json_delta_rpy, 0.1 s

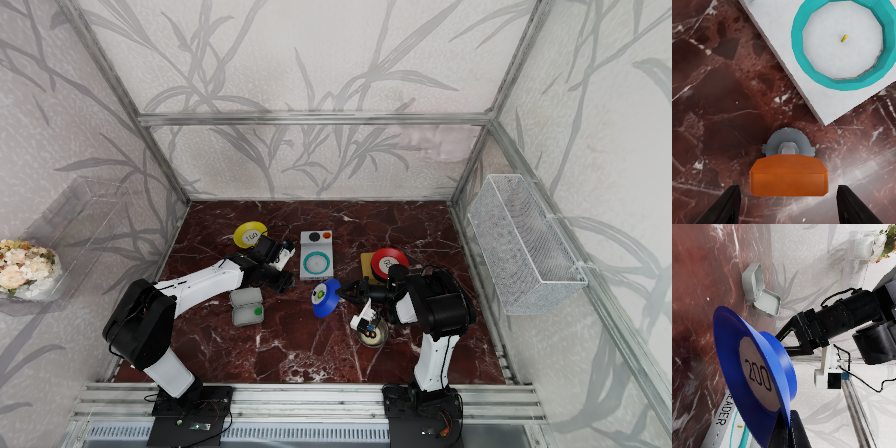R 273 -87 103, 9 99 -8, 3 8 100, 3. L 340 103 67, 37 -21 -91, -50 -87 0, 63. Camera -107 -85 905, 63 1 -78, 1 -100 -1

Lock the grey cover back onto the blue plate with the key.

{"right": {"grip": 0.00}, "left": {"position": {"x": 1.3, "y": -0.8, "z": -3.9}, "grip": 0.63}}
